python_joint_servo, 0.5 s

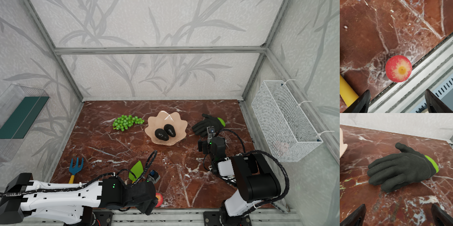R joints 8 92 21 44 8 -5, 380 -272 65, 89 -1 -45, 5 -99 13, 94. L joints -82 71 45 -41 -10 -43, 71 33 102, 22 -36 -91, -60 -78 16, 74. Camera -123 -59 886, 64 0 -76, 0 -100 -1
right.servo_j([0.136, 1.597, 0.365, 0.769, 0.140, -0.092])
right.gripper.move(0.094)
left.servo_j([-1.429, 1.237, 0.788, -0.716, -0.172, -0.758])
left.gripper.move(0.074)

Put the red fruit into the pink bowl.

left.servo_j([-1.508, 1.245, 0.796, -0.767, -0.253, -0.907])
left.gripper.move(0.075)
